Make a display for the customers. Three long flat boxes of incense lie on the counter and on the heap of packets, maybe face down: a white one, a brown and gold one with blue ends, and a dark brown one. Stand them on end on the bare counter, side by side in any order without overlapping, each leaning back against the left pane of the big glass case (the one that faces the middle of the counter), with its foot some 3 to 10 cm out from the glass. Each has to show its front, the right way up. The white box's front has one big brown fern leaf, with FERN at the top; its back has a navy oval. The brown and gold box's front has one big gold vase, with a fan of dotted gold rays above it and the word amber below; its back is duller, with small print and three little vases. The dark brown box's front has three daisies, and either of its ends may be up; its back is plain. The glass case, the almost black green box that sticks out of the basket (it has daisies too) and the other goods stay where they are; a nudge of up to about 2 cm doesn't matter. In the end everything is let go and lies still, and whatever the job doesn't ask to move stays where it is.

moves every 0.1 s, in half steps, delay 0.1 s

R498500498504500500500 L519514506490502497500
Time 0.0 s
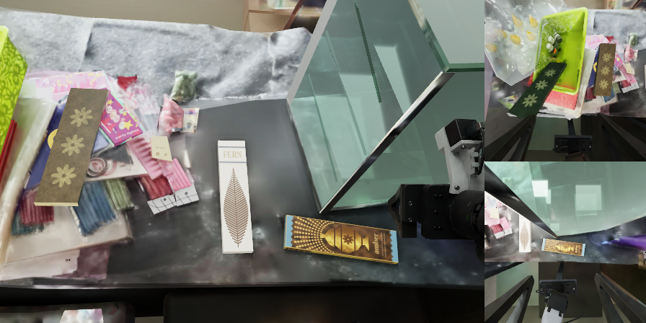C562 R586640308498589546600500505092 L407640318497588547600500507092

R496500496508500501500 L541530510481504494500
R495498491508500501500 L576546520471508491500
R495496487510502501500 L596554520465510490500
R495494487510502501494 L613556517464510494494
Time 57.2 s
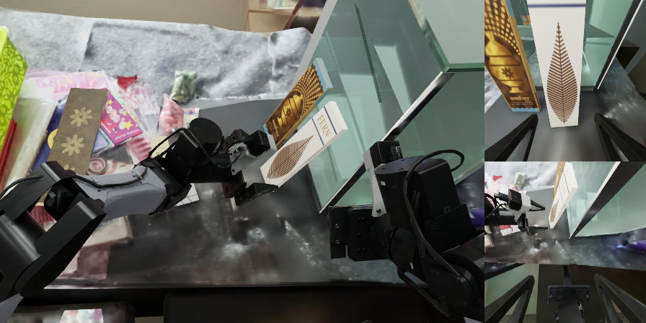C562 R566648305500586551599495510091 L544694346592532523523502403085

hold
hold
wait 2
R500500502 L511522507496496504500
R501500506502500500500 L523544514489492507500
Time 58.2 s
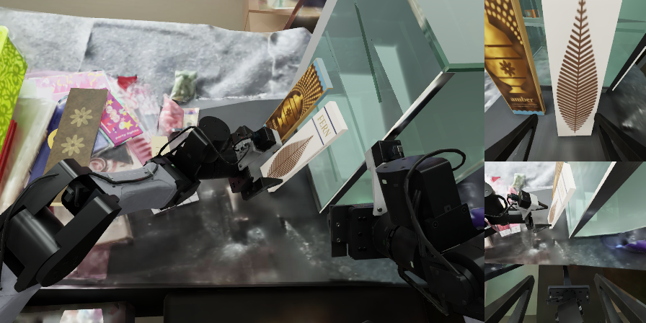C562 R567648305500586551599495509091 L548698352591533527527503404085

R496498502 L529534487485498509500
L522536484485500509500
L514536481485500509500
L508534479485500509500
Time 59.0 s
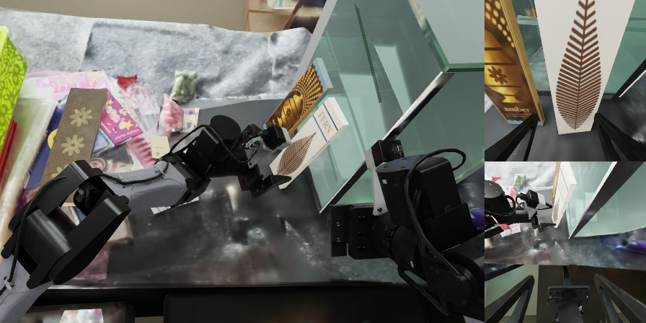C562 R566648305500586551599495509091 L552699353590533527528503404085

L507492475494504501500
L507492475494504501500
L506492477494504501500
L506492477494504501500
L506492479496502502500
L504494478
L502494480
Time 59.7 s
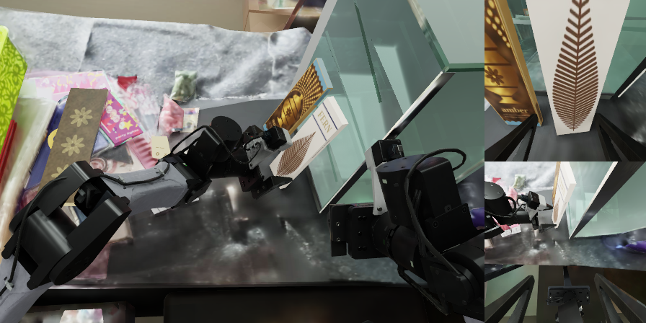C562 R566648306500586552599495509091 L553699353590533527527503404085

L502494484
L500494484
L500494484
L500492484
L500494484
L500494484
L500492484
L500492484
L500494484
L500492484
R500500502 L506504481496508502500
R501500506502500500500 L510516477498516502500
R501500506 L515514475496518502500
R502500504 L521514474494522501500
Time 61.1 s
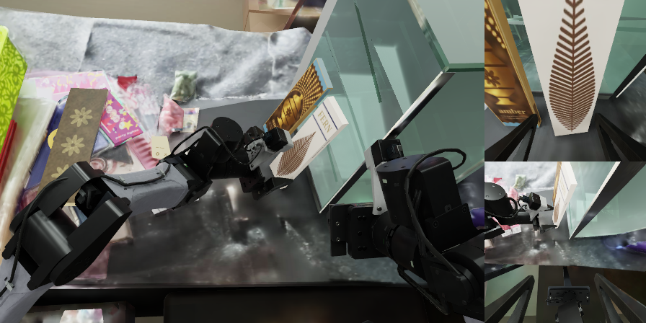C562 R566648306500585552599495509091 L554699352591533525526503403085

L520518482490516503500
L517524490487512507500
L513528491487508509500
L511530491487508509500
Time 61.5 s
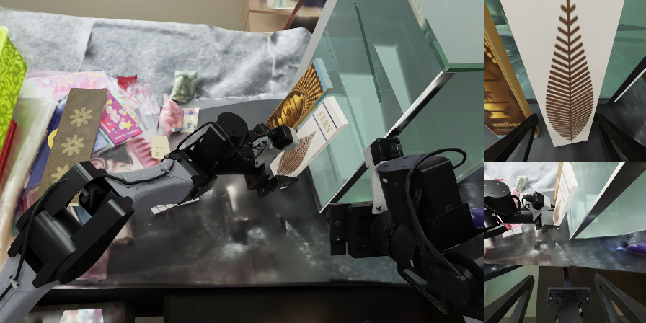C562 R566648306499585552599495510091 L557697353592532522522503402085

L505530486487508509500
L504530484489508509500
L502528482489508507500
L502526482491508505500
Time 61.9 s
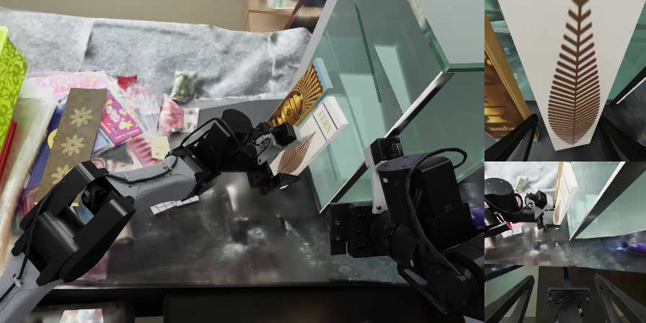C562 R566648306499585553599495510091 L557698353592533521522502402085

L502516484494506503500
L502504484496506502500
L502504484496506502500
L502506484496506502500
L502506484496506502500
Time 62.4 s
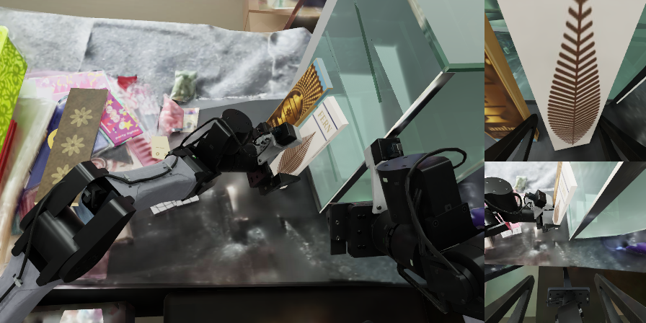C562 R566648306500585552599495509091 L557698353592534521521501402085

L502506484496506502500
L502506484496506502500
L502506484496506502500
L502506484496506502500
L501506486496506502500
L501506488496504502500
L501506492
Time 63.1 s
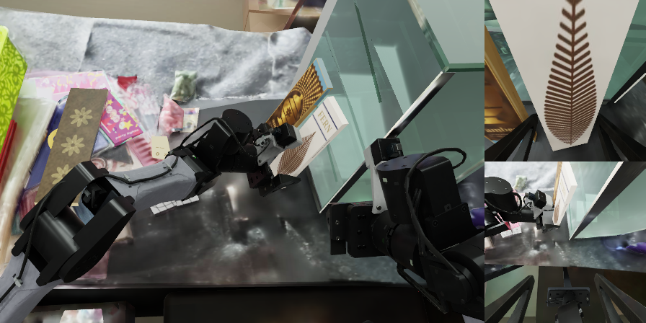C562 R566648306500585552599495509091 L558698352592533519520501402085

L501506492
L501506494
L499506494
L499506494
L501506494
L499506494
L501506494
L501506494
L499506494
L499506494
L499506494498502502460
L501506494498502502460
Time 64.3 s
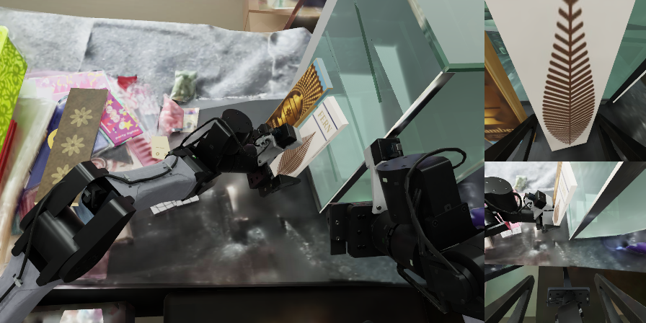C562 R566648306500585552599495509091 L558698352593533518519500402076

L499506494498500502472
L498504496498500502480
L498506496498500502480
L500504496498500502480
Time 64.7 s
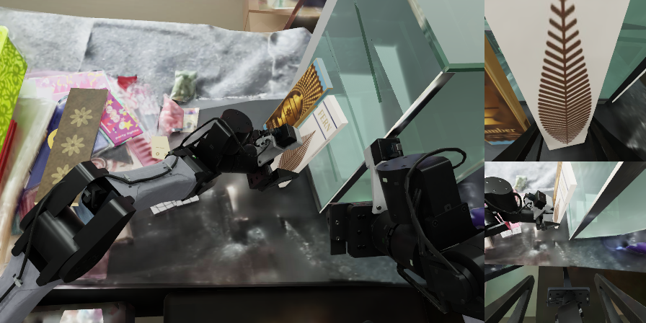C562 R566648306500585552599495509091 L558698352593534518519500402059

L498506496
L498504496
R500498502 L493500511498498496490
R501498506502500500500 L487494525499498490490
R501498506 L485498529497498492490
R500498504 L485502529497500494490
L484506537
L486502543
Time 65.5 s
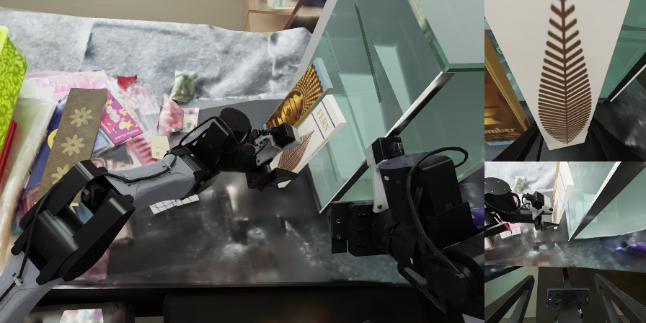C562 R567648307500585553599495509091 L557698352593532515517499401059

L487504545
L488504541
L492506535500498500490
L495508532
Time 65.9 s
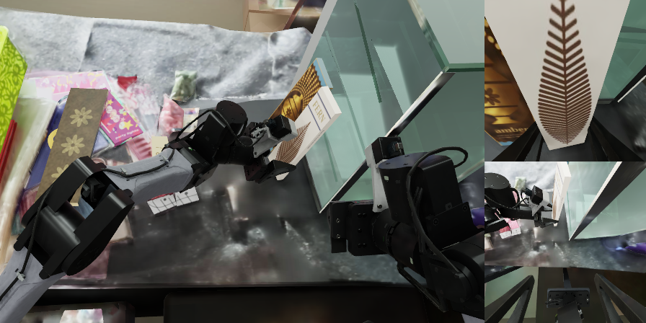C562 R567648307500585553599495509091 L556698356594531516517499401059

L495510528500498502490
L493514527499498506490
L491518529499496508490
L491520529499496508490
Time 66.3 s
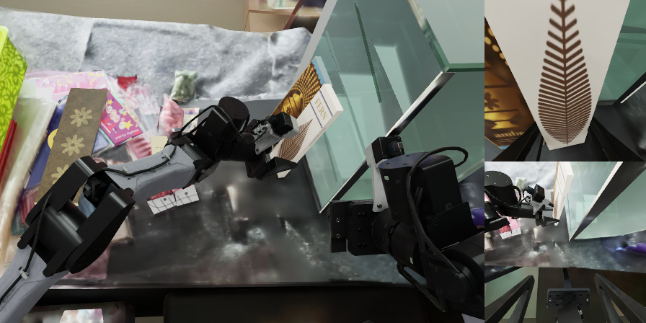C562 R566648307500585553599495509091 L558698358594532515516499401059

L487524527499494508490
L487528525497494508490
L488526523495492508490
L488528521495492508490
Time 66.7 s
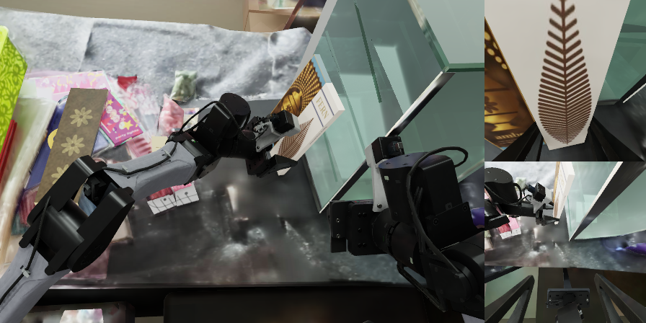C562 R566648307500585553599495509091 L558698359594532514515501401059

L488526521495492508490
L488526519495492508490
L488516519496492504490
L490504519496492502490
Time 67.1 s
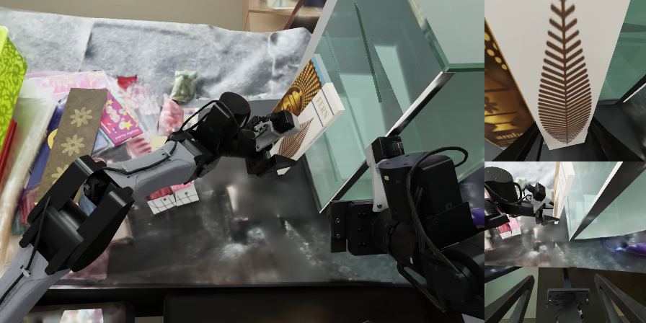C562 R566648307500585553599495509091 L557698359594533514514501401059

L490506519496492502490
L490506519496492502490
L490506519496492502490
L490506519496492502490
L490506519496492502490
L490506517496492502490
L490506517496492502490
L490506517496492502490
L490506517496492502490
L490506517498492502490
L492504515498494502490
L495502514
L497502510
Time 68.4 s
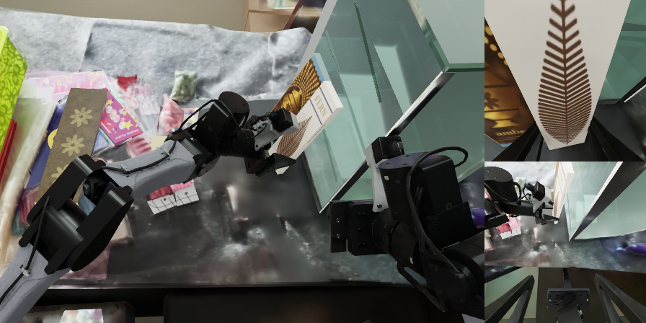C562 R566648307500585553599495509091 L557698359593533515516499401059

L497502510
L497502510
L497502510
L497502510
L497500508
L497502506
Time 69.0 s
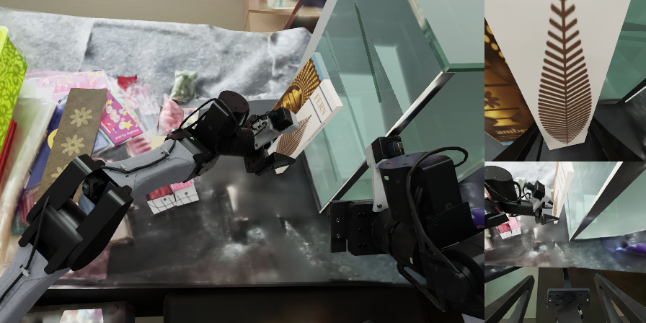C562 R566648307500585553599495509091 L556698360593534515517499401059

hold
hold
hold
hold
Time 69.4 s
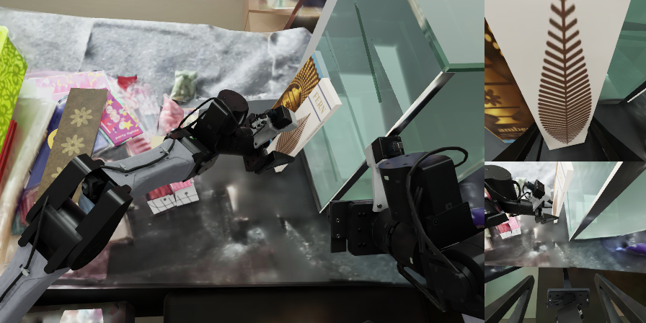C562 R566648307500585553599495509091 L556698361593534516518499402059

L502502498500500500520
L502502498500502500520
L502502498500502500516
hold
